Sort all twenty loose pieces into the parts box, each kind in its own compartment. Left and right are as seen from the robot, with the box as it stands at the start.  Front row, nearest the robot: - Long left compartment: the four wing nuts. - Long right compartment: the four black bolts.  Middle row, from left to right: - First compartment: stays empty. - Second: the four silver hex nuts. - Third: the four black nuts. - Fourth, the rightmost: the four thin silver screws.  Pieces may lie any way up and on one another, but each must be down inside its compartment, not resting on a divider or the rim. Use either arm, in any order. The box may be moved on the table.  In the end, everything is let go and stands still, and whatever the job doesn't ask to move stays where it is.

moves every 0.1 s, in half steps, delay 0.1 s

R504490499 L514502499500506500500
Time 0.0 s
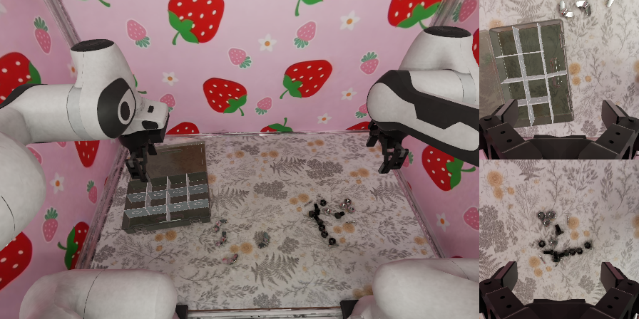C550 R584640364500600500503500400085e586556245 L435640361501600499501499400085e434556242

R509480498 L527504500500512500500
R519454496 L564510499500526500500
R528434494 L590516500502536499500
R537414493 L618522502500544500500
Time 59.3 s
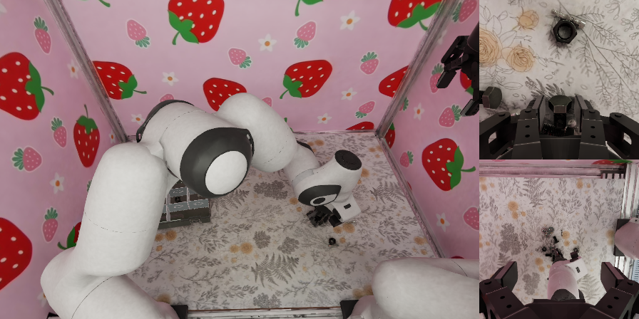C550 R605591361500600500503500400085e587555247 L562715358499600501410500457027e477579325

L500500500500502500477
L499500498500502500477
L499500498500500500477
L499486498
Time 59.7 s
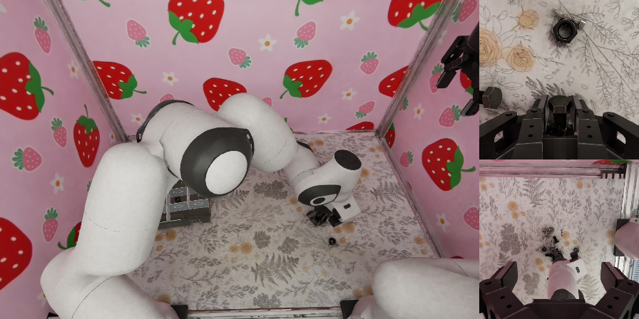C550 R605591361500600500503500400085e587555247 L562715358500600501409500458023e477578325

L499474498
L490440500
L480418500
L444414502498504501490
L417426502498508501490
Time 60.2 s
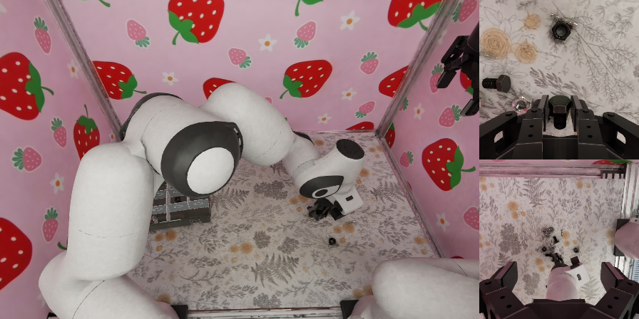C550 R605591361500600500503500400085e587555247 L560702358500600501409500458023e471572321

L384460504499510498490
L372478505499510498490
L365496503499510498490
L368496503499510498490
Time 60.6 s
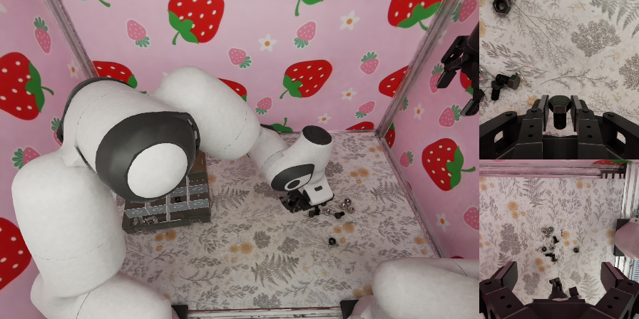C550 R605591361500600500503500400085e587555247 L536695360499600500407499464023e458560312

L369496505502510499490
L366496505502512499490
L368498506502512499490
L368498506499510498490
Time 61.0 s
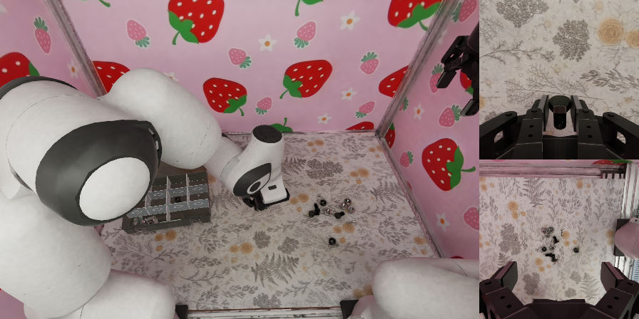C550 R605591361500600500503500400085e587555247 L507694362499600501404500472023e449553300

L368498506500510500490
L369496508500510500490
L370498507500510500490
L370498507500512497490
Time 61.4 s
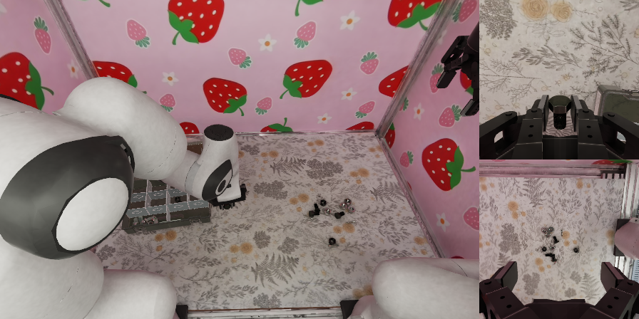C550 R605591361500600500503500400085e587555247 L479694363499600500402499478023e444550291

L389506508502510499490
L409512505500508500490
L452532503
L474546505
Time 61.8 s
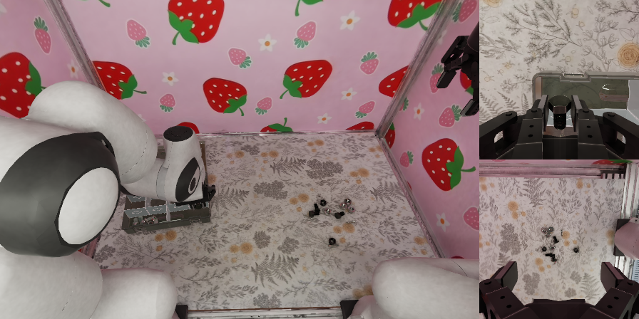C550 R605591361500600500503500400085e587555247 L458696364500600500401500484023e440549289

L492558503
L497554502
L501536504
L501520504
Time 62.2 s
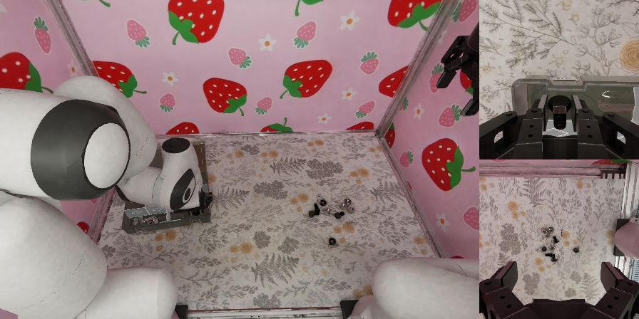C550 R605591361500600500503500400085e587555247 L456707364500600500401500485023e438552301

L500506503501500502514
L498500501500500500506
L500500500500500500506
hold
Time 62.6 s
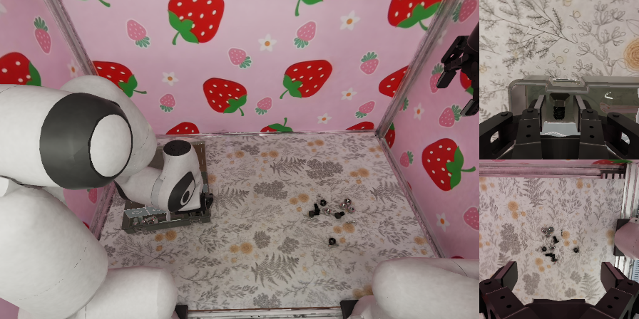C550 R605591361500600500503500400085e587555247 L456709365500600500401500485029e438553305

hold
hold
hold
L501488502
L501476502
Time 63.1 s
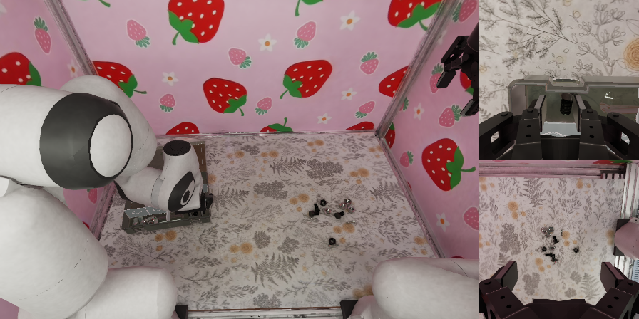C550 R605591361500600500503500400085e587555247 L456709365500600500401500485029e438552303

L504446499
L506428498
L530440500500504500500
L555464504
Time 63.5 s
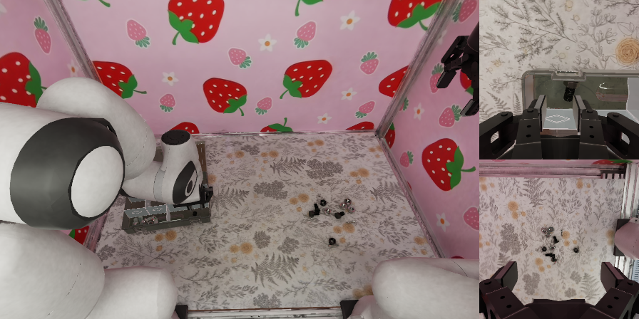C550 R605591361500600500503500400085e587555247 L457698365499600500401499485029e440550293

L594492510499506498500
L614498515499508498500
L625502517500508500500
L625502517498508501500
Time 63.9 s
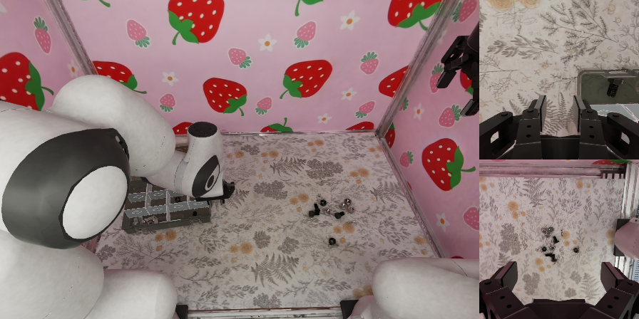C550 R605591361500600500503500400085e587555247 L477695367500600501400500491029e443550293

L623500518498508501500
L626500521498508501500
L624500520500508500500
L624502520500508500500
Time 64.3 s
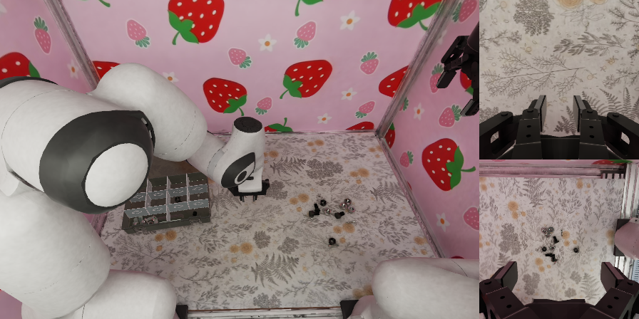C550 R605591361500600500503500400085e587555247 L504695370500600500400500498029e447554305

L626500519500508500500
L626500519498508501500
L624502520498508501500
L624502523500508503500
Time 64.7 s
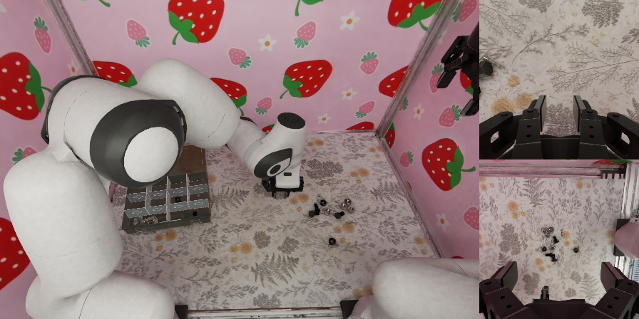C550 R605591361500600500503500400085e587555247 L531695373501600500400501504029e455562317

L625510524501508502500
L627516523501510502500
L612526519498508501500
L599528519498506501500
